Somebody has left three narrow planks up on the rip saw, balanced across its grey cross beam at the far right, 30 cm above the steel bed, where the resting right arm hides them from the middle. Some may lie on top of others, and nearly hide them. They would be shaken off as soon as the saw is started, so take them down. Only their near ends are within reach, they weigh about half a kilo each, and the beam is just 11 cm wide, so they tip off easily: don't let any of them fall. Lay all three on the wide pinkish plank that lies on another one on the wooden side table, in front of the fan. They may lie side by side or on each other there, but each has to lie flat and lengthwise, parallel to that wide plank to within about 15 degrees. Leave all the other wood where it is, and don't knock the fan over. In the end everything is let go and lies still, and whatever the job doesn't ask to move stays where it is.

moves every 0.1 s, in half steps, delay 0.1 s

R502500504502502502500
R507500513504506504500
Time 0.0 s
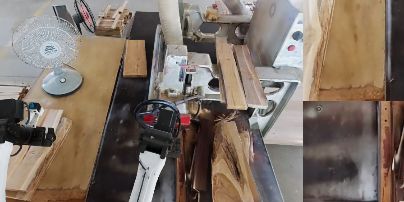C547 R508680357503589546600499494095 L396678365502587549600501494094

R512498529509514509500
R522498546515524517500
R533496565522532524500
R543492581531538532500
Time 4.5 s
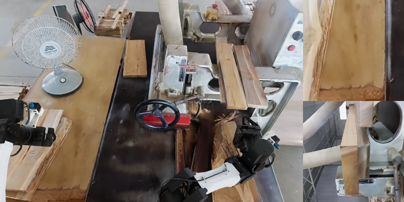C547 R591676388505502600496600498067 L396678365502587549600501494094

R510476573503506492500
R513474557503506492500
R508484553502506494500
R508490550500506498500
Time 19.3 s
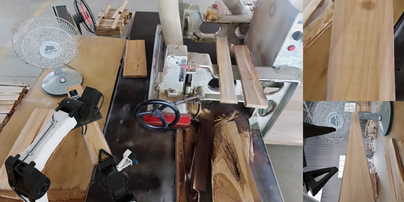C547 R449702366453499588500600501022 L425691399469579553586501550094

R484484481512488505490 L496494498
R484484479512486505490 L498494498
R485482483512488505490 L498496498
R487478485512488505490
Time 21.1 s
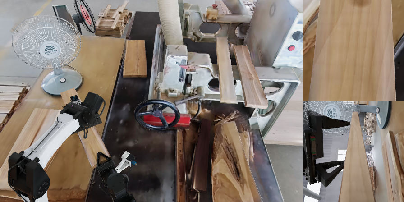C547 R447705364448500585501600501022 L421701401464579550585506553094

R500464498513498509490 L489512517507502493500
R500464496513498509490 L489514513505502494500
R500464496513498509490 L491512513503504494500
R500464498513500509490 L493510511503504494500
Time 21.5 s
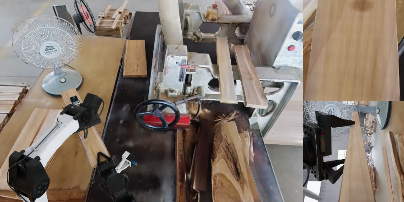C547 R447705364448500586501600501022 L420704403464578551584504554094

R500464498513500509490 L495510510504504496500
R500464498513500509490 L495514508502504496500
R500464498513498509490 L493516509502504496500
R500464498513498507490 L493514507
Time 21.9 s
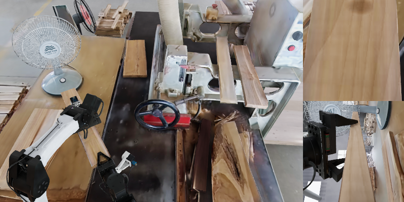C547 R447705364448500586501600501022 L420705404465578552585503553094

R500464498513500507490 L494510504
R500464498515500507490 L496504502
R500466498513500507490
R500468498513500507490 L498504500
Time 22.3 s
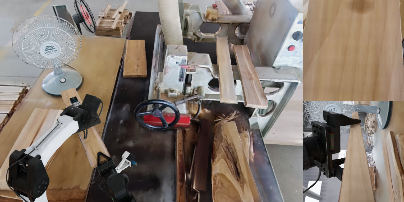C547 R447704364448500585501600501022 L419706405465578552585503553094

R500468498513500507490 L496504500
R502468498513500507490
R500468498513500507490 L498494500
R500468498513500507490 L500490500
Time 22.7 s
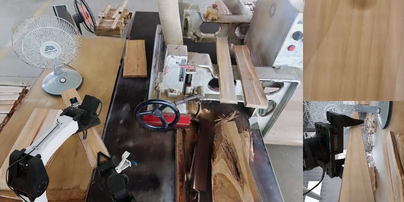C547 R447704364448500585501600501022 L419708405466579551585503552094

R502468498513500507490 L502490498
R502468500513500507490 L500492498
R502468500513500507490 L500496498
R502468500513500507490
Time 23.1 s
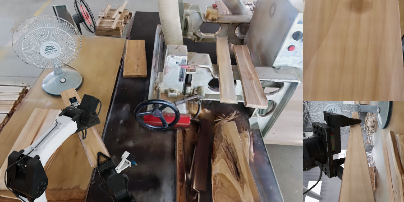C547 R447704364448500585501600501022 L419706405467578553585501552094

R502468500513500507490
R502468500513500507490 L500502500500500500464
R502468500513500507490 L500502500500500500464
R502468500513500507490 L498502498498500502479
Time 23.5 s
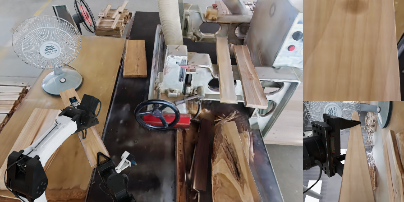C547 R447704364447499585501600501022 L419706405467578553585501552080

R502468500513502507490 L498502498498500502479
R502468498513500507490 L498502498498500502479
R502468500513500507490
R502468500513500507490
R500468498513500507490
R500468498513500507490
R502468498513500507490
R502468500513500507490
R502468498513500507490
R500468498513500507490
R500484500506500503540 L500480498
R500500500500500500540 L500458498
R502508502498500498540 L500458500
R500554500481500490535 L503458510508500499490
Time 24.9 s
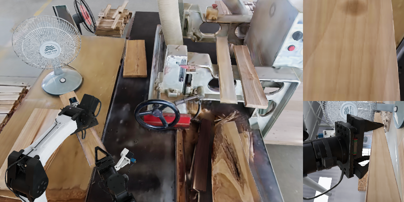C547 R447693364447485584493599514064 L419705403466581549586504552080

R515582507473504484529 L489472513510502499490
R529602514464508481514 L475480518512504497490
R556616522458516477500 L456486522516508497490
R581616528456524478500 L434486521516512499490
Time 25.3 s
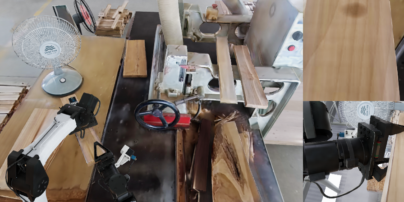C547 R449689364448480583491598518094 L417708402469583546587505550080

R586614527458526479500 L428472524520514502490
R582626525452522480500 L431458534526516500490
R542656523442510479500 L468436545536514495490
R515666517438502479500 L496426548540512493490
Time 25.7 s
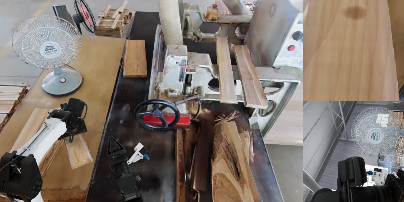C547 R466682367463472589493596528094 L403716399469586540589511545080

R493668513436496481500 L512422549540508495490
R489670513436496481500 L514424547538504493490
R491668513436496483500 L511428541536502493490
R493666513438498483500 L511430539534500493490
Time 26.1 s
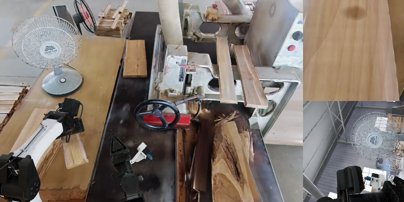C547 R465682367462473589494596527094 L403714400470585543590510543080

R493662511438498483500 L509434537534500493490
R523640516445506486500 L485452535528504496490
R556606522453514488500 L461478533522510496490
R580574524463518491500 L440504527514514497490
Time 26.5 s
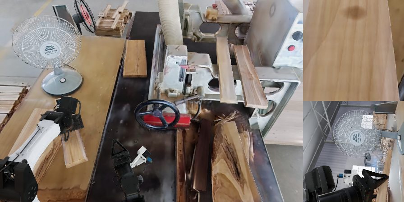C547 R468694369464486592498599514094 L403707403474580554591502541080

R584554521467518495500 L423524520506516500490
R578544518470514496500 L425528518504518500490
R576536520472514498500 L436522523506522500490
R576526520474514500500 L442516527510526497490
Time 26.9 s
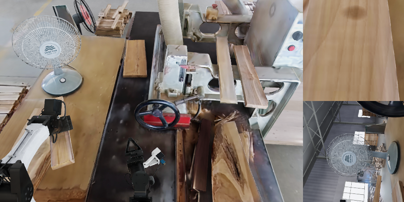C547 R484694371476490597502599511094 L388712402476582552593503538080

R576522520476514502500 L440512529512526497490
R549530516474506504500 L462504529512522497490
R551532516474506506500 L462506529512522499490
R560532519474508506500 L458514529512524497490
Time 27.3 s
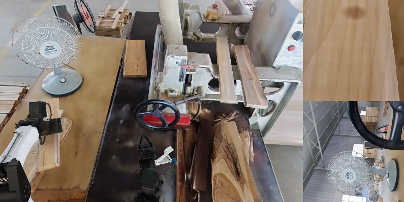C547 R494691373484490598504599511094 L379714402479581554595503532080

R578526522475514508500 L446522530510526497490
R556528518477510508500 L458524527508520497490
R552528518477510510500 L454530530506520498490
R562528517477512510500 L456536532506522496490
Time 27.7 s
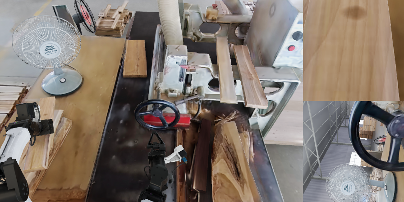C547 R505689375491491599506599510094 L369715402482580557596503526080

R582522521477516512500 L447538534507526493490
R562526517479512512500 L458528531508520495490
R560526517479512512500 L453520534510522497490
R566526517479512514500 L451510540514524497490
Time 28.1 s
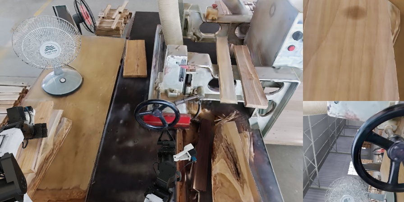C547 R516687377499491600506599509094 L361721401486583555598503520080

R584518521479516514500 L441510545516528495490
R564524517479514514500 L455508542516522495490
R562528517479512516500 L453512538514522497490
R570530516479512516500 L455514536514524495490
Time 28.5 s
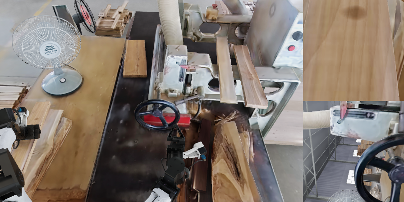C547 R527683378507491599508599509094 L352724402490582557599502514080

R590526519479514516500 L445518539513528493490
R567530515481512516500 L461516533511522493490
R563530513481506516500 L462526525509520493490
R567532515481504518500 L468532523507522491490
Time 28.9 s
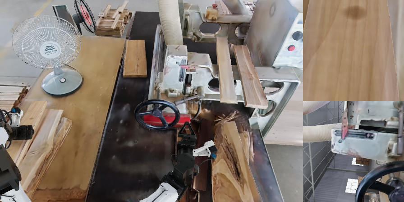C547 R538682380513492599508599507094 L342726404492581558600504509080

R588526517481506518500 L460538527509524489490
R565530513483504517500 L472530526509520489490
R561532511483502517495 L475536518509518489490
R567532513483500517495 L482540520509516489490
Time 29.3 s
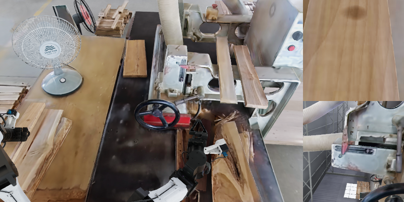C547 R549681381516492598509599506092 L336730405495581558600504503080

R588526515483502517500 L480546524511518487490
R565530511484502519500 L486538525511514487490
R561532511484500519500 L488532523511512489490
R567534513484498521500 L492524525513510491490
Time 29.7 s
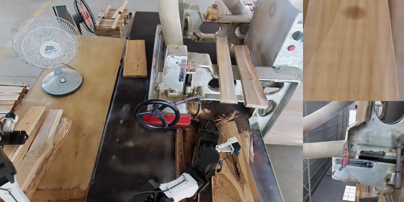C547 R560678382518492598510599507090 L332736405498582558600502500080

R588534517484500521500 L492530525511510491490
R569540510484502523500 L494528523511508489490
R565540511484500523495 L497534518509508489490
R569536512484500523495 L501538514507506489490
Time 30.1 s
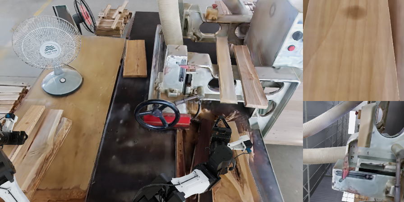C547 R572677384519492598511599506088 L331737406498580560600503499080

R589530515484502523500 L503546514507506489490
R571538508484504525500 L505544512507506487490
R567542509484502527500 L507548509505506488490
R571544512484502527500 L510552505505506486490
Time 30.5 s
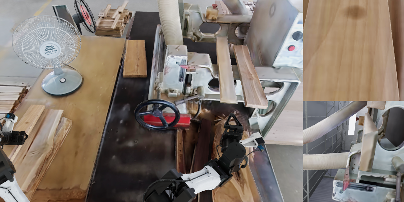C547 R583675385520492598512599506085 L330738407498579561600504499080

R589538515484502527500 L512556503503506486490
R573544508484502527500 L512556503503506486490
R565546505484502529495 L512558501501506486490
R555546508484502529495 L514560499501506484490
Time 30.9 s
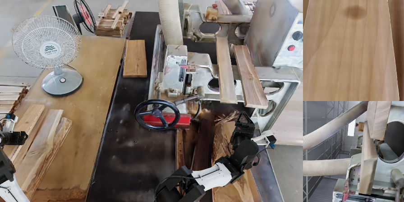C547 R593674386521492598512599506083 L329739408497578562600505498080

R557542511486502527500 L516560497501506484490
R555546508486502529500 L516562497499506484490
R546550504486502529500 L516562495499506484490
R539550505486502529500 L518560495497506484490
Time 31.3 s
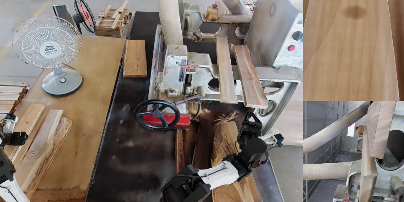C547 R600673388521492597513599506081 L329740409497577563600506498080

R535548505486502529500 L517564493497506482490
R533546505486502529500 L517566493497504482490
R532546503486502529500 L517568493497504482490
R534548503486502529500 L519570490495504482490
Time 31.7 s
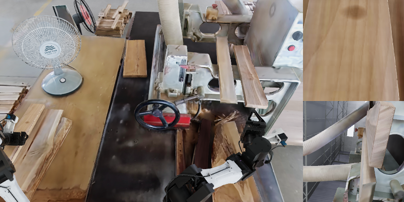C547 R603672388521492597513599506081 L329741409497577564600506498080

R534548503486502529500 L519570490495504482490
R528550504486502529500 L519568488495504482490
R520552502486502529500 L519568488495504482490
R516552503486502529500 L521566488493504483490
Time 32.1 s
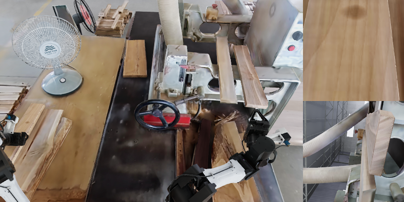C547 R605672388521492597513599505081 L329741409497576565600506498080

R514550501486502529500 L521566488492504481490
R514550501486502527500 L521566486492504481490
R514548501488502527500 L521566486492504481490
R514546501488502525500 L521560486491504483490
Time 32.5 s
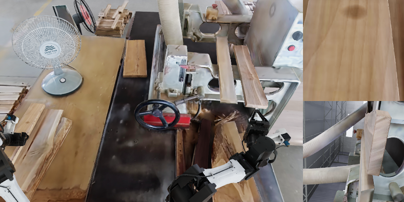C547 R606673388521494598510599504081 L328743410498575566600505497080

R512542501490502523500 L521550484491502485490
R508536501492502521500 L521530486491502489490
R504526502493500515500 L519520486491502493490
R502518502495500510500 L517520487493502493490
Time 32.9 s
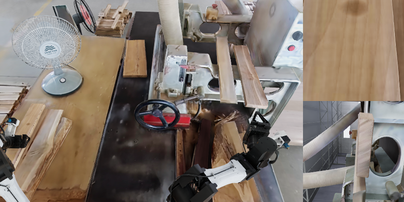C547 R607677389522498598503600501081 L329747409501576565600502497080

R500512500497500506500 L515520485493502493490
R500506500 L513518485492502495490
L511518487492502497490
L509516489492500497490
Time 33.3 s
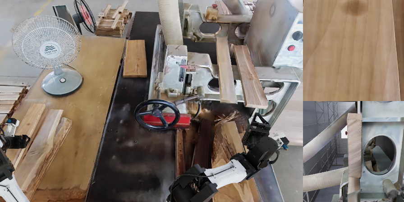C547 R607679389522501598500600499081 L329747409502576565600500497080

L509516489494500498490
L509514489494500498490
L509514489494500498490
R504496520500500498495 L507514489494500498515
R509496539500500498495 L507514491494500498515
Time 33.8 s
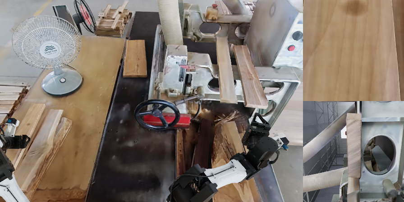C547 R607679389522501598500600499079 L329747409502576565600500497081

R517496565500502500492 L507514491494500498513
R517502585500502500494 L507516491492500499500
R509508588 L505514492492500499500
R511512587 L505516492492500499500
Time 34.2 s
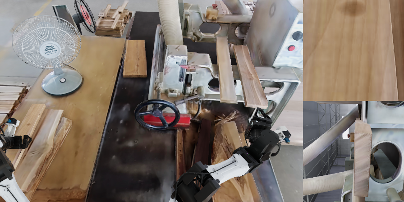C547 R611677397522499597502600501071 L329747409502575566600500496093

R515510585496502504500 L505514492492500499500
R515508559496504504500 L505514492492498499500
R511512561496502504500 L505496488492498499500
R512514569494502504500 L505476484492498499500
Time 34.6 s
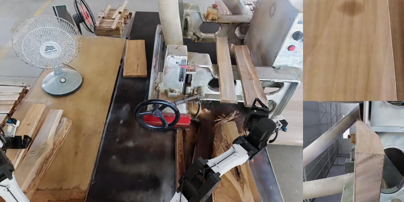C547 R613677409522498598502600501071 L330747409503576565600500496093

R514512567 L506448479494498498500
R505520558495502506500 L505418482
R499528542493502509500 L503394486
R500522526495502506500 L502374494506496505500
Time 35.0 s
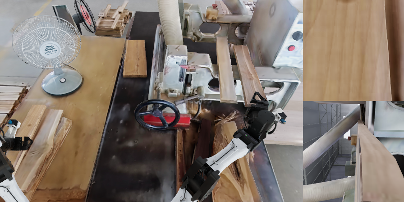C547 R616677418522499597502600501071 L333746404507581558600494495094

R499516514496502504500 L502364504511498509500
R495514510 L499366514515498511500
R495510510 L497378518517498511500
R493510511 L496390522517498511500
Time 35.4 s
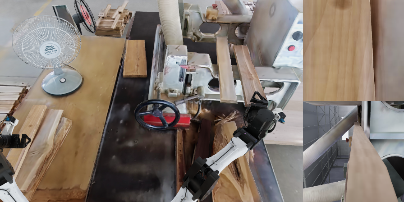C547 R617678419523499597501600500071 L336735401508582556600493496094

R493510511 L490408525517498511500
R493508511 L488412527517496513500
R495508508 L486410527519496514500
R496508504 L486408527521496514500
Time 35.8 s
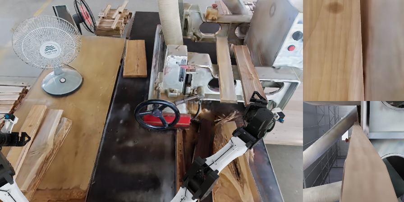C547 R616678420523500597500600500071 L338733400510583554599491495094

R502506500 L482404530521496516500
R504506498 L480402530521496516500
R502506498 L481404532521496516500
R502506500 L480410530521494516500
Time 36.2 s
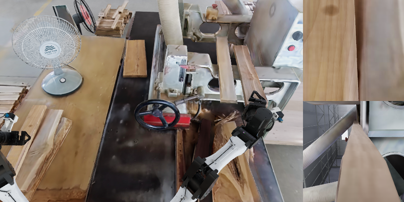C547 R615678420523500597500600500071 L339730400510583555599491495094

R502504500498500500460 L480416528521494514500
R502498498500500498460 L478420528521494514500
R502498498500500498460 L476424528521494514500
R502494498500500498467 L476424530521494514500
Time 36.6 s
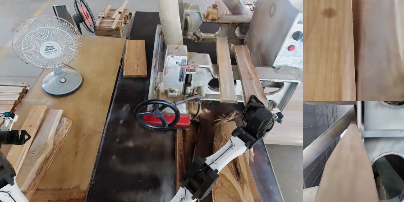C547 R615680420523501597499600499023 L339729400511583555599491494094

R500494498500500498477 L476424530521494516500
R500498498500500500481 L476430528521494514500
R500498498500500502481 L482450524515496513500
R502498498500500502481 L487478515509498507500
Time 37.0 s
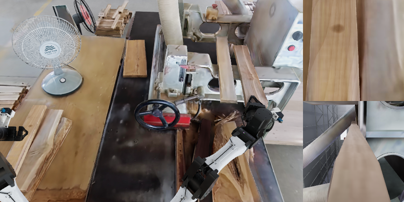C547 R615679420523501597501600499020 L337721402506579561600496496094

L495502506
L498512500
L500514498
L500514498
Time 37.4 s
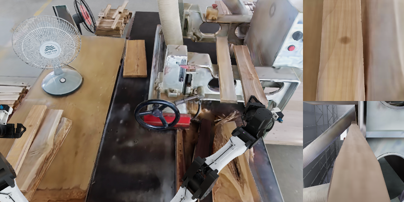C547 R615679420523501597501600499020 L336718404503577563600499496094

L500514498
L502514498
L502514498
L502512498
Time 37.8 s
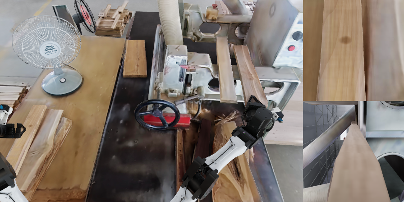C547 R615679420523501597500600499020 L336718404503577563600500496094

L502512498
L502512498
L502512498
L502512498
L502508498
L502506498
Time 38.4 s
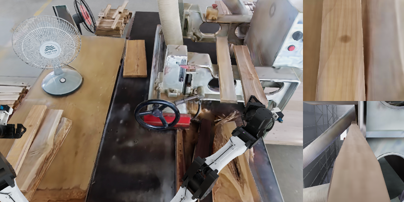C547 R615679420523501597500600499020 L336719404503578563600499496094

hold
hold
hold
hold
